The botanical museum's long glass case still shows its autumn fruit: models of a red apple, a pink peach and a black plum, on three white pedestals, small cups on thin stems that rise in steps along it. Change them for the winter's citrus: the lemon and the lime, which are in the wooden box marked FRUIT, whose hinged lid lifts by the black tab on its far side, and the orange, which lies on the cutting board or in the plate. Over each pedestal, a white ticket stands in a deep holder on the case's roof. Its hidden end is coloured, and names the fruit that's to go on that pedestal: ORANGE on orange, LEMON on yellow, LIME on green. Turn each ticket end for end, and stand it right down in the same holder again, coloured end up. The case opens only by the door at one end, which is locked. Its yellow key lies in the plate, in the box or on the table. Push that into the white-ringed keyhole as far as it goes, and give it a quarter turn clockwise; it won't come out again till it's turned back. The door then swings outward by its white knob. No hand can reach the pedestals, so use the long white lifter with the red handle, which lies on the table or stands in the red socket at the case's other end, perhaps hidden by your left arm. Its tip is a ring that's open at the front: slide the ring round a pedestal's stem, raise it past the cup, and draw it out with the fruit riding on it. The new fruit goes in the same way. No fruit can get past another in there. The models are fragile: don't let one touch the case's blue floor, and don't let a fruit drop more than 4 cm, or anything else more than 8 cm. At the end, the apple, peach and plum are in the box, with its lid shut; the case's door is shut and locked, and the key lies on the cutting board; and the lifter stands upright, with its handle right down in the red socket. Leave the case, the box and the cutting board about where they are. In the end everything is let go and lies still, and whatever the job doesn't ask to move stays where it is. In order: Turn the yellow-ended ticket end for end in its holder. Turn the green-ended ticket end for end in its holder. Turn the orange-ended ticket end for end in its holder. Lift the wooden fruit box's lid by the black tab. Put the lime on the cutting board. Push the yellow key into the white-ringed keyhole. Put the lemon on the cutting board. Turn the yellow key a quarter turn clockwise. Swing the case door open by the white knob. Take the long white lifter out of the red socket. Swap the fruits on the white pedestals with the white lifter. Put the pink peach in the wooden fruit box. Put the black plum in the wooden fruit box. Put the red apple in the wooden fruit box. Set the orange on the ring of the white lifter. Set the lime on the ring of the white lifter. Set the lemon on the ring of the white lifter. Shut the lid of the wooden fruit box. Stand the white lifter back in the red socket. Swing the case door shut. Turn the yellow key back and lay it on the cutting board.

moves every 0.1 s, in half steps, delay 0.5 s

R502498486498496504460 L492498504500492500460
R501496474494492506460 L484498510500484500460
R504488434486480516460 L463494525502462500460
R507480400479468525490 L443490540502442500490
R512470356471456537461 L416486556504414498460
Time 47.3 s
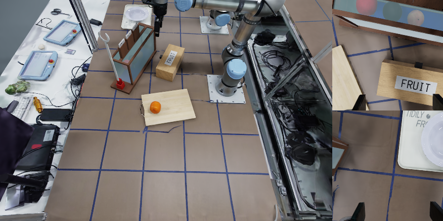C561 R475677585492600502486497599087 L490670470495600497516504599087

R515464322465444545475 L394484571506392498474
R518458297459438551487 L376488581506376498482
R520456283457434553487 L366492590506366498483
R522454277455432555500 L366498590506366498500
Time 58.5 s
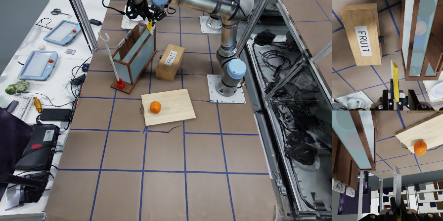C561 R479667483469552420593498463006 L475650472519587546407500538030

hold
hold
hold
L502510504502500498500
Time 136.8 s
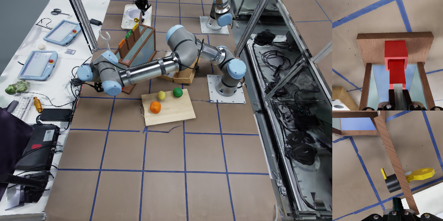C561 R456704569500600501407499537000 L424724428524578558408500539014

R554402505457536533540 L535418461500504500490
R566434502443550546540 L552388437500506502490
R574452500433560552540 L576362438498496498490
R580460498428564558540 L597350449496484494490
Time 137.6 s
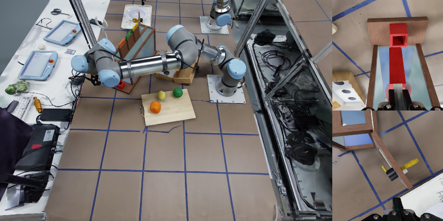C561 R457686571490599490411496546000 L426707426525578557408500539014

R575478474430520568500 L666458634471386461490
R573482472432512570500 L672464647471380459490
R571486468438504570500 L678464649469378457490
R569490464442498570500 L684464647469376457490
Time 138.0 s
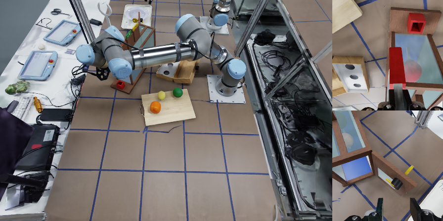C561 R467681570458584466430494571046 L439688423520579557404505527014

R567494462444494572500 L670466655469376457490
R565494462446492570500 L657466664469374457490
R557496466456492557500 L614476629477404469490
R561498466454492561500 L584478646477404469490
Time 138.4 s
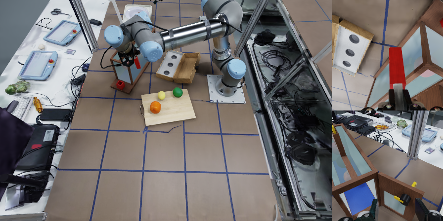C561 R475679568433555450440499580054 L458681438508584554404521481014

R565500464452492563500 L563478664477404469490
R559502466456492557500 L529480691475402467490
R555504470461492553500 L504482712475402467490
R543504477471494541500 L482484725475402467490
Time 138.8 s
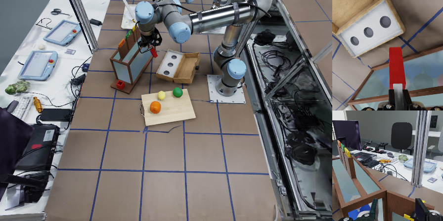C561 R480677565423526442440500580054 L479677456499590544430531435014

R534506483481494529500 L464486731475404469490
R522504489488496516500 L458488737475404469490
R512502494494498508500 L457490739475406469490
R506502498 L458490735475408469490
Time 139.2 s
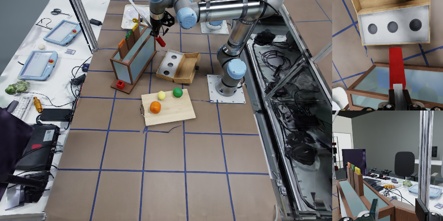C561 R485676562421499438438500579054 L487674475496594533466530411014

L460492733475410469490
L464494711477418473490
L469496691479426475490
L476500649483442480490
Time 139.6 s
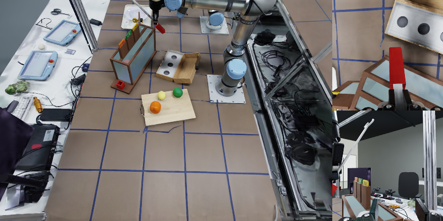C561 R489677559424482437437499577054 L484672502498597522507522403014

L483502613488456484490
L488504570492472490490
L493504540496484494490
L495506520498492496490
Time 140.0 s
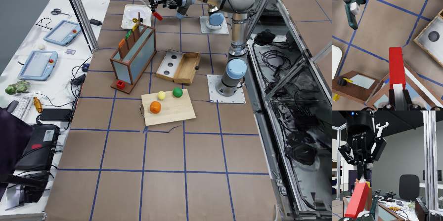C561 R490677559425481437436499577054 L479670529504599513544510411014

L496506510
L496506504
L498506502
L498506502
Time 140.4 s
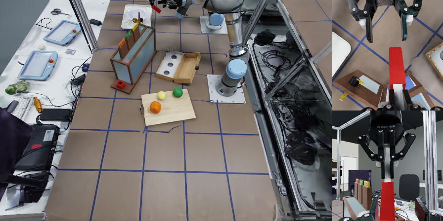C561 R490677559424481437436499577054 L477669544508599509562502421014

L498504500
hold
hold
hold
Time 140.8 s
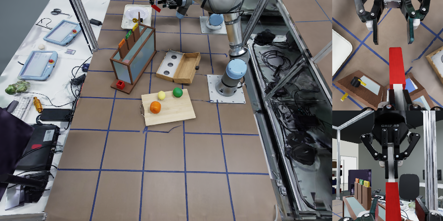C561 R490677559424481437436499577054 L476669546509599509564501423014

hold
hold
R486496486
R471494475502500498500
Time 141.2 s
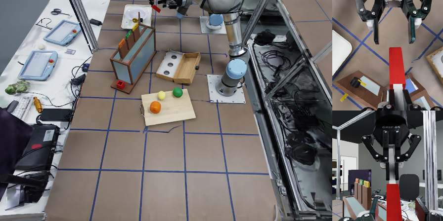C561 R490677559424481437436499577054 L476670546510599508564500423014

R447488451502502496500
R426484432504502494500
R430482436
R438484444
R457488459502500498460
R473492475500500500460
R484496484500500500460
R492498492
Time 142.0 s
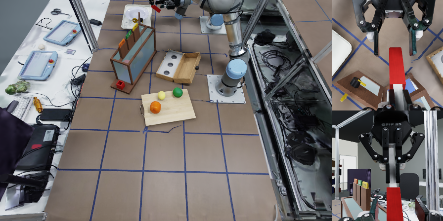C561 R484676555424482438437499577054 L476670546510599508564500423014

R494502496500500500460
R496502498500500500474
R498502498500500500475
R498502500500500500475
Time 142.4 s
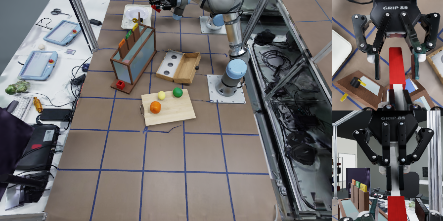C561 R479674549423484438437499578047 L476670546510599508564500423014

R498502500500500500475 L502500502500500500524
L502498502500500500524
L502498502500500500524
L502498502500500500524
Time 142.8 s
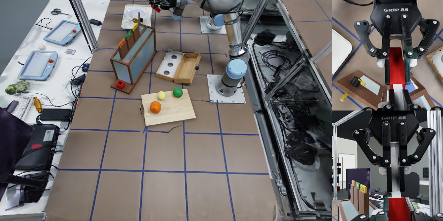C561 R478674548424483438437499578025 L476670546509599508564500423014

L502482502500498500513
L502466504
L506434502500502500500
L508410500500506500500
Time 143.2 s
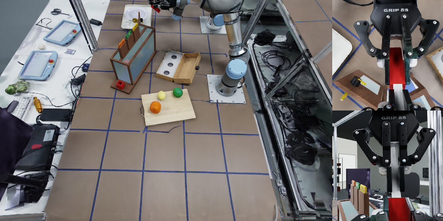C561 R478674548424483438437499578025 L476669546509599508564500423019

R502508502508498492490 L514414488500524500500
R502514506514498484490 L519422475500540500500
R500528510527498469490 L527458449500570502540
R500540512537496457490 L532492427502596504540
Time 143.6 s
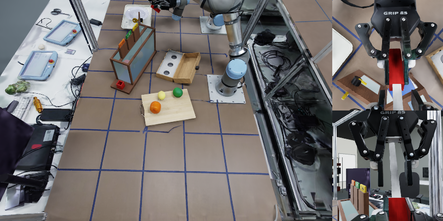C561 R478674548424483438437499578025 L476667546509599509564501423038

R502550518545494447490 L539512407504618506540
R507560526550492441490 L545524393504634506540
R522558555550488443490 L547528387504642508533
R534556583549482449490 L549530383504648508518
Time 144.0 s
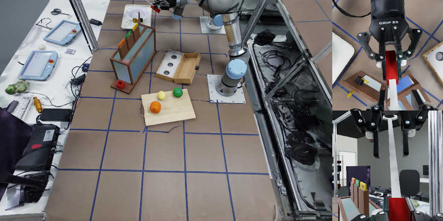C561 R478675548424486437437499577025 L477657546509599508560501420037

R549542615537478463490 L551532381504650508509
R560530638525474475490 L551532381504652508508
R564520654518472484490 L551532381504652508500
R564512656512472490490 L551532381504652508500
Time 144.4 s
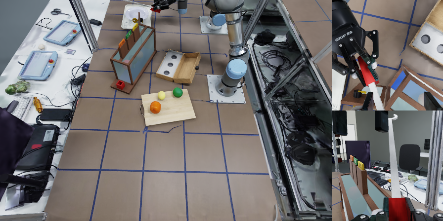C561 R477680551424514436435499576025 L482656535510599505516503401073

R551506621506478494490 L538524409504616506500
R549504619506480496490 L538524409504616504500
R541502591504484496490 L526518435502582504500
R543500603506482496490 L530520427502592504500
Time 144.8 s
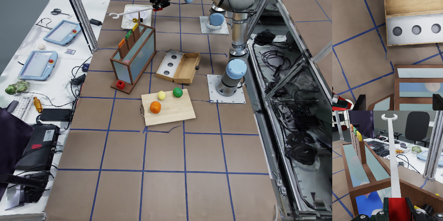C561 R481686563434538435429498570025 L488660521508600501455505411087

R547502615506480496490 L534522417502604506500
R552504633508476494490 L539526405504622506500
R558506646510474494490 L541526403504622506500
R562506654510472492490 L540526409504616506500
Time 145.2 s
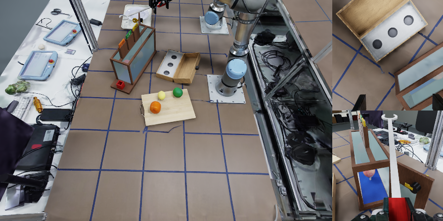C561 R486688577442543431423498564025 L493662510506600499418504443087

R566498662512470492490 L532520427502594504500
R569492666510470492490 L524516443502572504500
R562518652510472492490 L515512464500546502500
R558546640508474494490 L507508478500528502500
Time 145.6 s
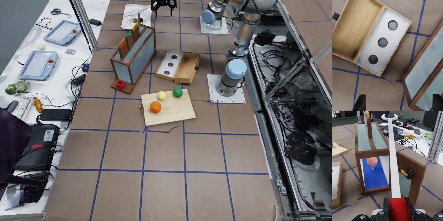C561 R491689593449547428418498557025 L498665500503600499401503487087

R543598603506480496490 L504506488500514500500
R530640569504486496490 L500504492500506500500
R517678538502492498490 L500504496
R510706516 L500502496
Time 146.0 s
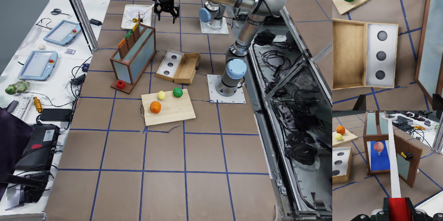C561 R498690612459553425412498547025 L502667490500600500404500529087

R508720508
R508726504
R504710492
R499690480
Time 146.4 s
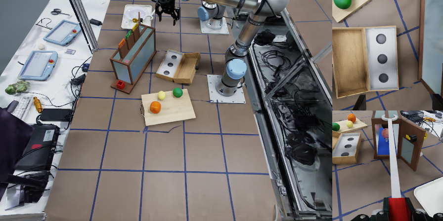C561 R503699626467556424408499539025 L503668488500600500407500537087

R495648474
R493614470
R495574476
R498544484
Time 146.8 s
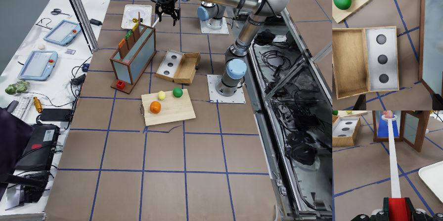C561 R504725628468556423407499537025 L503668488500600500407500537087

R500522490
R502510494
R502504494
R502502496
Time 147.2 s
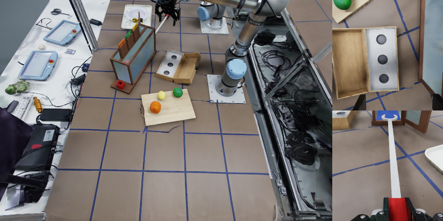C561 R504744626468556424407499537025 L503668488500600500407500537087

R502502496
hold
hold
hold
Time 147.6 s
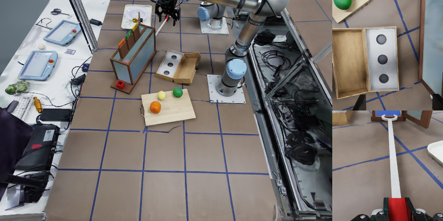C561 R503748625468556424407499537025 L503668488500600500407500537087

hold
hold
R498500486 L504504518
R495502470502502502490 L509508534
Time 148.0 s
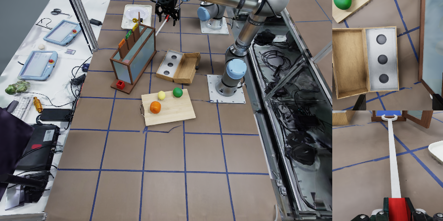C561 R504748625469556423407499537025 L503668488500600500407500537087

R478502429 L520524577
R461500391 L529542615
R442498352 L536574647
R429498322 L539604665
R423498304 L533634665
R420498296 L528658659
R429496316 L522660645
R440496338 L520654632
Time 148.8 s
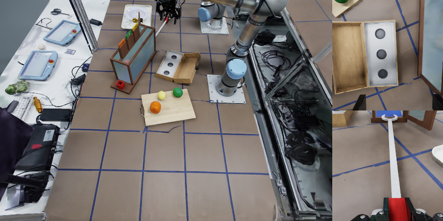C561 R501749617468556424408499538025 L505670496500600500407500537087

R455496373 L517626604
R463496403 L512598580
R474498437 L509566552
R483498462 L505540530
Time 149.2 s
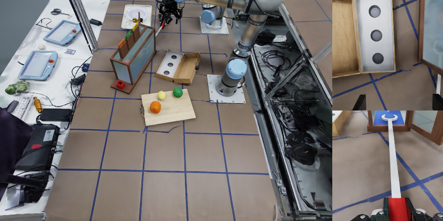C561 R492749596468557424408498538025 L508684515500600500407500537087

R489498480 L502524516
R494498490 L502514508
R496498496 L500508502
L500506500
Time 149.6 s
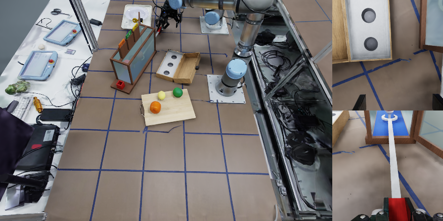C561 R486749579468557424408499538025 L510700529500600500407500537087

L500504500
hold
hold
hold
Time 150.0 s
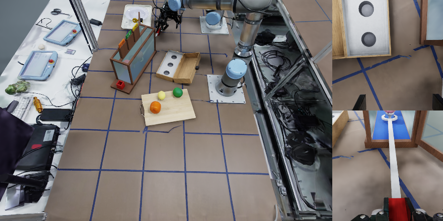C561 R485749575468556424408499538025 L511703532500600500407500537087

hold
hold
R500490502
R502480502
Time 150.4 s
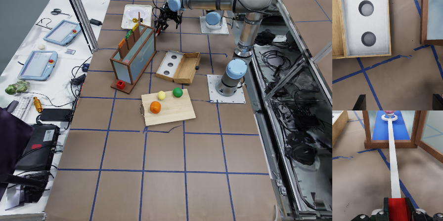C561 R484749575468556424408498538025 L511704532500600500407500537087

R500468502
R500458502
R500452502498500500490
R500448502
R506454518496500502490
R511460532
R524476559
R534490583496500502490
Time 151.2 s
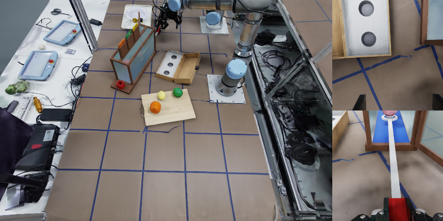C561 R484746575468556424408498538025 L511704532500600500407500537087

R549498617
R560500642
R569500664
R577498678
